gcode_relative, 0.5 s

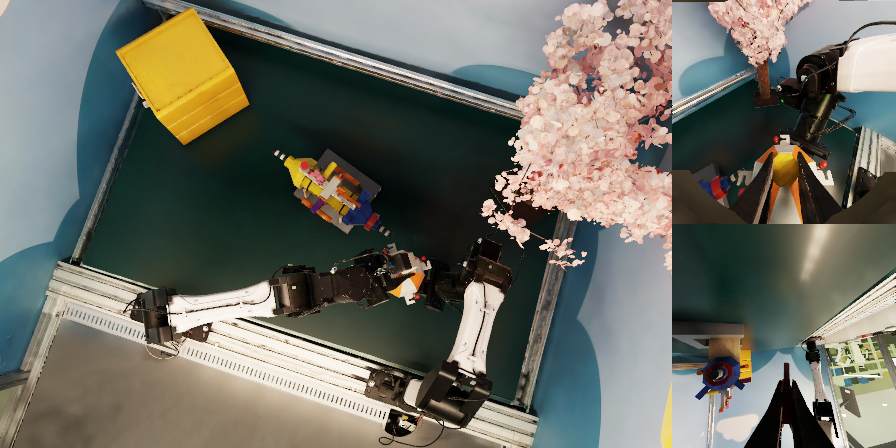R 250 -209 147, -17 75 -65, -99 -10 13, 10. L 269 -183 300, 49 -76 -43, -81 -57 9, 26. Camera 173 -67 1404, 12 4 -99, 30 -95 0

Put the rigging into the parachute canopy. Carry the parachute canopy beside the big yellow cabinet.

T1 G91 G1 X-0.7 Y0.4 Z-0.1 A0.1 B-0.1 C-1.6 S0.0
T2 G91 G1 X0.0 Y0.0 Z0.0 A0.1 B0.1 C-0.1 S0.0
